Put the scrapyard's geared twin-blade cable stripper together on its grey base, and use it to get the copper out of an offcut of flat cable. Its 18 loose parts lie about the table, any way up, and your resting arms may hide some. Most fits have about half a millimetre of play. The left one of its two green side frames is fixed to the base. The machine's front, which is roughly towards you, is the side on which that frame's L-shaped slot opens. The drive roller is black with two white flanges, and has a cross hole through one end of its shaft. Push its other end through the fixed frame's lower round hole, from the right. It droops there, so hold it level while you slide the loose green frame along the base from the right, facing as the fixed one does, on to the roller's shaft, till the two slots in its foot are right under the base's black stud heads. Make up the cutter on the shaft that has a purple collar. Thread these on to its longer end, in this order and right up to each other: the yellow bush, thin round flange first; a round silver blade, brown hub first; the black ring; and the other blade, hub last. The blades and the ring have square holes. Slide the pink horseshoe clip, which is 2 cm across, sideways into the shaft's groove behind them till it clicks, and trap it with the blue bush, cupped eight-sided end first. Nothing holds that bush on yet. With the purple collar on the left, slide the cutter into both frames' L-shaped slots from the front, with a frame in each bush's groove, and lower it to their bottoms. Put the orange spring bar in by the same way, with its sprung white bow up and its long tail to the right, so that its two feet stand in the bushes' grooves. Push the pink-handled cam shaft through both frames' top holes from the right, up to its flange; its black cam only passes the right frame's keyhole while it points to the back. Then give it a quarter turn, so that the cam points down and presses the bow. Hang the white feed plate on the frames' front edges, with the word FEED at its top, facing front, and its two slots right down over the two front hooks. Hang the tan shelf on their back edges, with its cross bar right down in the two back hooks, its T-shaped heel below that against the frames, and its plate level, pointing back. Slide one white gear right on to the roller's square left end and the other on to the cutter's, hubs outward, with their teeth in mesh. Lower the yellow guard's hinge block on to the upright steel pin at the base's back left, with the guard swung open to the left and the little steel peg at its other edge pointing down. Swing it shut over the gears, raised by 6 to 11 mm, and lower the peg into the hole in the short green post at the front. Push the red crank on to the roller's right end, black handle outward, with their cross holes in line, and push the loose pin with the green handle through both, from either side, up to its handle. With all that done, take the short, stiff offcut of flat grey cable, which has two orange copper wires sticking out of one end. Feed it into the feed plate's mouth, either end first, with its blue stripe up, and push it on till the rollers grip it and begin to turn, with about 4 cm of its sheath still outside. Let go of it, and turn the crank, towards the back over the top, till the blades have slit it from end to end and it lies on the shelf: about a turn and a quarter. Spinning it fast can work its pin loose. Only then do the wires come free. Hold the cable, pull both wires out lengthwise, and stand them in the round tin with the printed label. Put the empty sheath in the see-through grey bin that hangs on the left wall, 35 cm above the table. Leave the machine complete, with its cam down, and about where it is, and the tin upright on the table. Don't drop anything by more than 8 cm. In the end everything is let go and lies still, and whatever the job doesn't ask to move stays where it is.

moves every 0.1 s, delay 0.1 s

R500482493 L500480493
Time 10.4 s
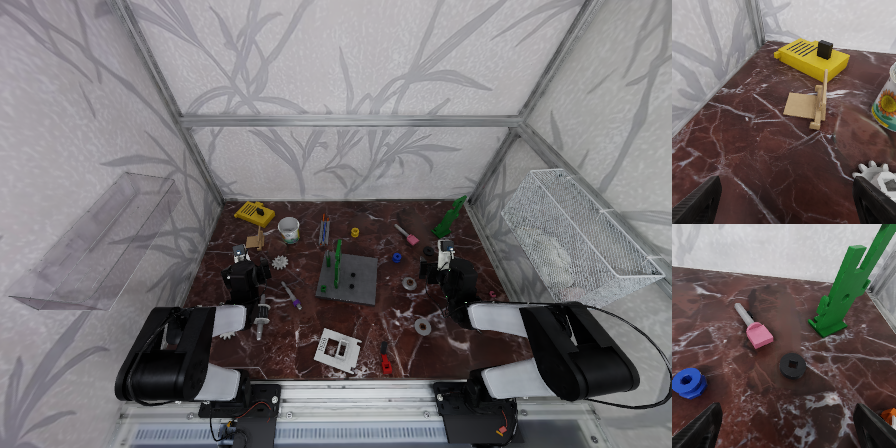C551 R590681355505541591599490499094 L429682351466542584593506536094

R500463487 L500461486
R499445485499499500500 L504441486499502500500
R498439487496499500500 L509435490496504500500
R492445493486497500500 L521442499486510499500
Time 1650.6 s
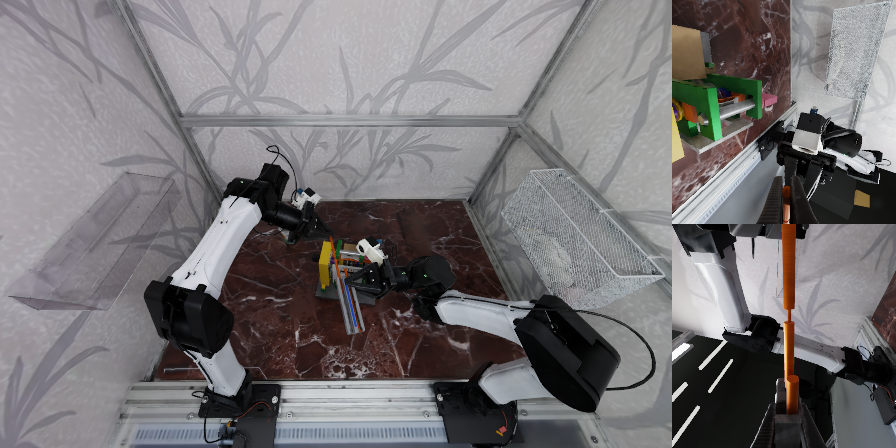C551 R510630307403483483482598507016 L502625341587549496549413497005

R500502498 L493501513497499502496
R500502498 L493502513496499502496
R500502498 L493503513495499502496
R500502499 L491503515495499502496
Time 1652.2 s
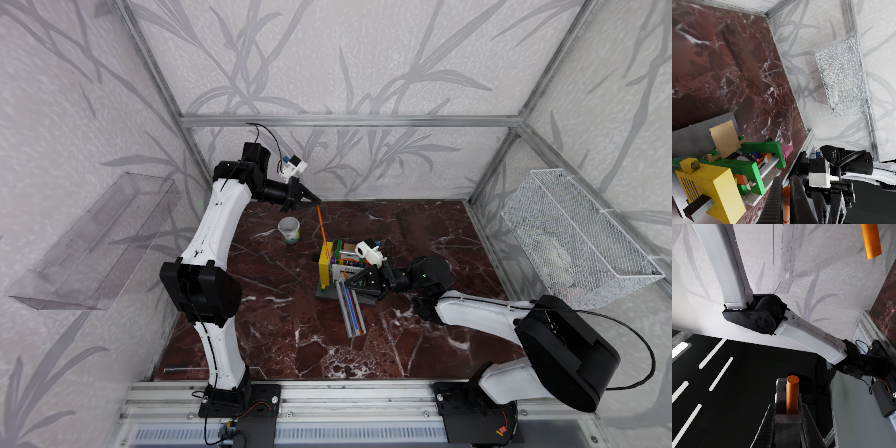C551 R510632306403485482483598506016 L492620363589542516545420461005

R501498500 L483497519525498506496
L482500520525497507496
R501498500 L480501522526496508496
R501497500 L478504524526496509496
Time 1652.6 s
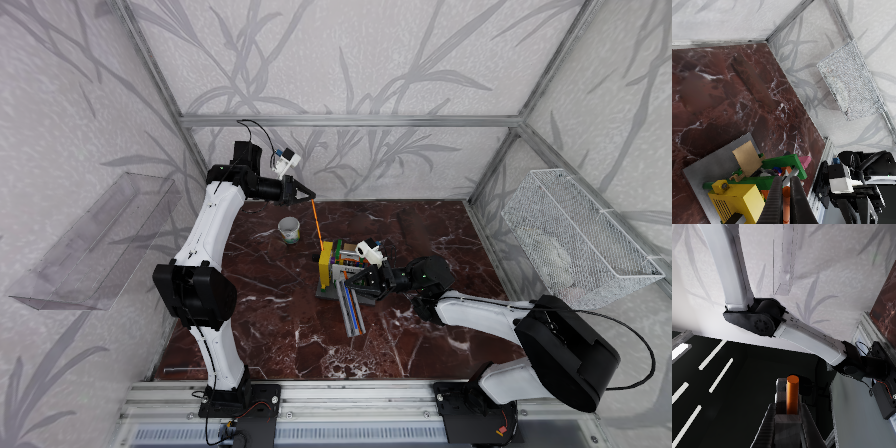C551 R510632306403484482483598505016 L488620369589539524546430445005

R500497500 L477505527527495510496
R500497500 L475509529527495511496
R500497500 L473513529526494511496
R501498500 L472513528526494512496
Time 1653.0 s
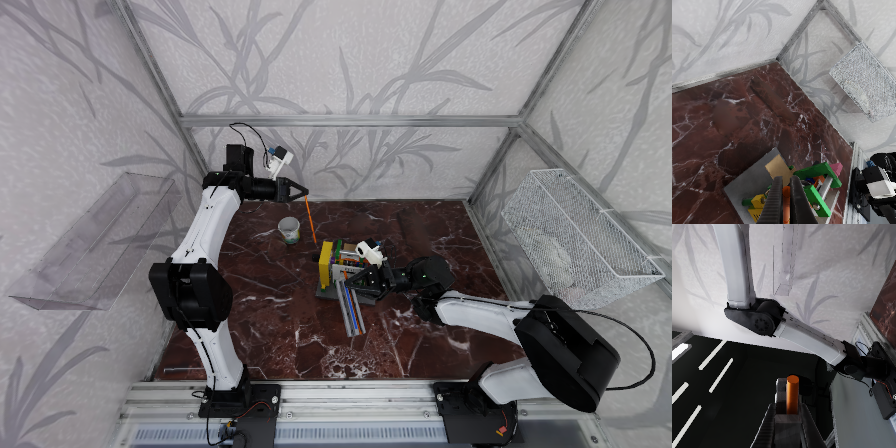C551 R510632306403484482483598506016 L482623376587536534550446432005

R501497500 L470513528526493513496
R500497500 L470511527527493514496
R500498500 L470511526526493514496
R500498500 L478508520520494511496
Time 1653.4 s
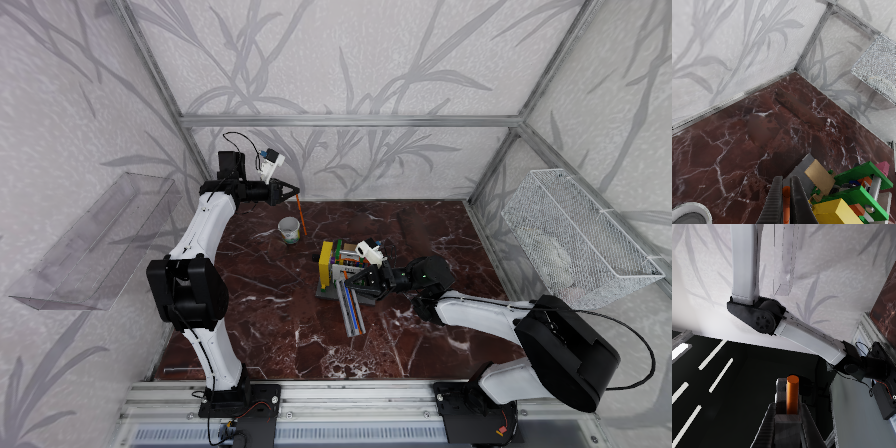C551 R510632306403484482483598506016 L474628383583534544555465424005

R500498500 L479506517518494511496
R501498500 L480507516516494511496
R501498500 L480510515514493510496
R500498500 L482510513511493509496
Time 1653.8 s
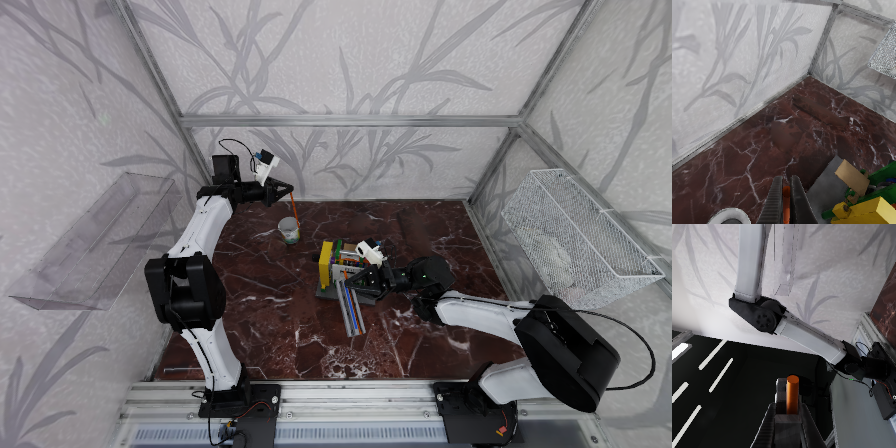C551 R510632306403484482483598506016 L469629387580532550557480421005

L483510511510493508496
L485509510509493508496
L485509509508493508496
L485508509508493508496
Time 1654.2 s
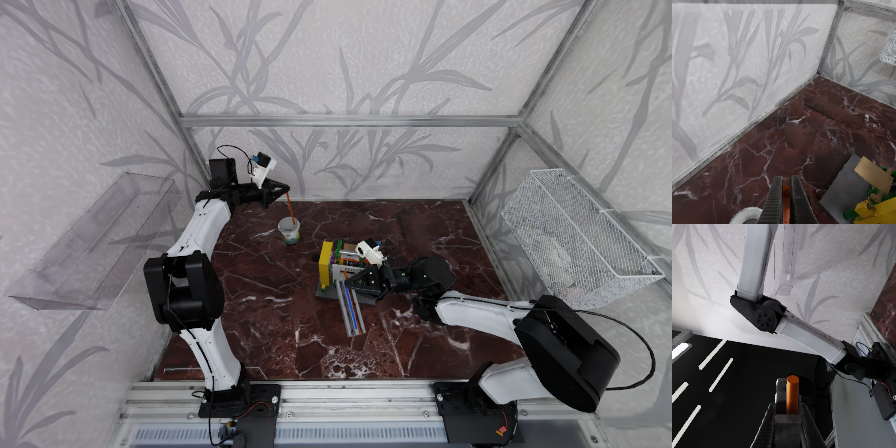C551 R510632306403484482483598506016 L466631389579530554559488420005

L485507509508493507496
L485508509507493507496
L488507507505493506496
L490505506504494506496
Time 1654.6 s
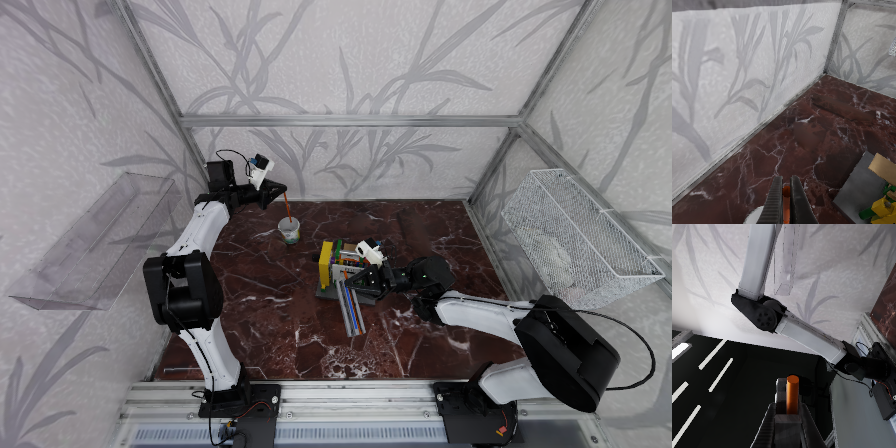C551 R510632306403484482483598506016 L464632390577529557560495420005

L492506505502494505496
L493506504501494504496
L493506504501494504496
L493507504500494504496
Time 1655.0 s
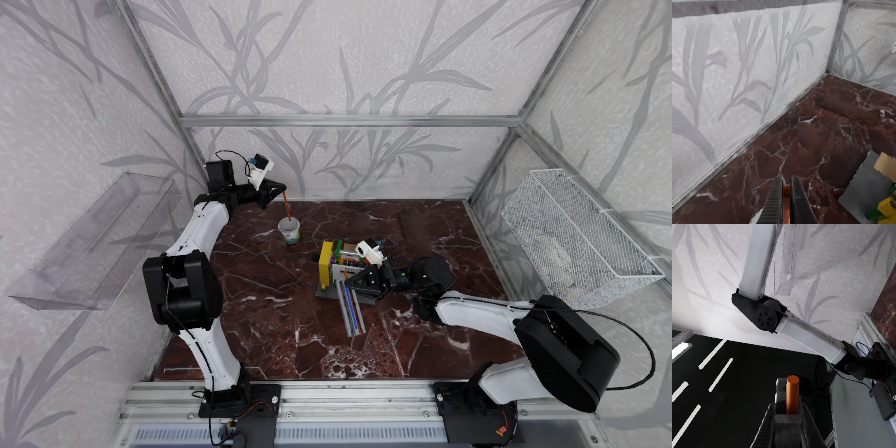C551 R510632306403484482483598506016 L464632390577529557560496420005

L493507504500494504496
L493507504500494504496
L493507504500494504496
L493507504500494504496
L493507504500494504496
L493506503500495503496
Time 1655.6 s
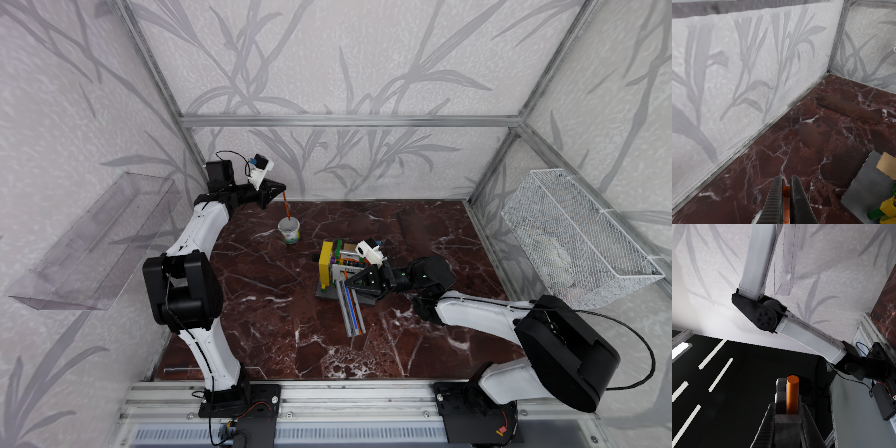C551 R510632306403484482483598506016 L463633391576530558562497421005

L495503502500496502496
L497498501501497501496
L498496500
L498496500
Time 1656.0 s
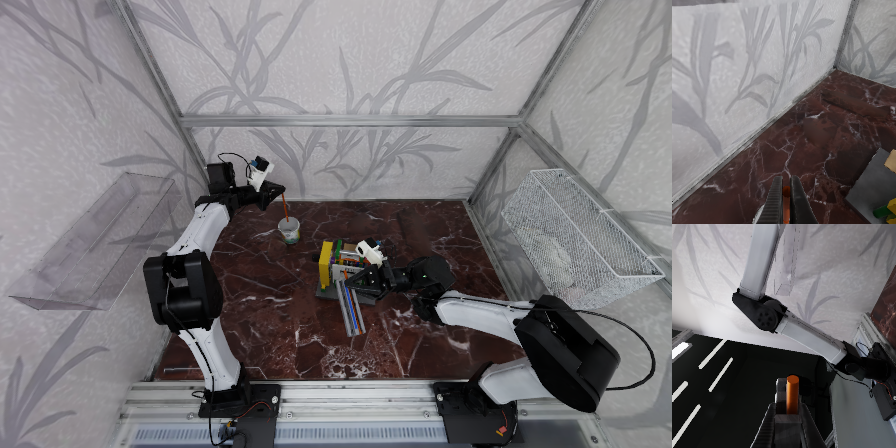C551 R510631306403484482483598506016 L462635391574531560564498423005

L499495499
L499494499
L499494499
L499495499
L499495499
L499495499
L499495499
L499495498
L499495498
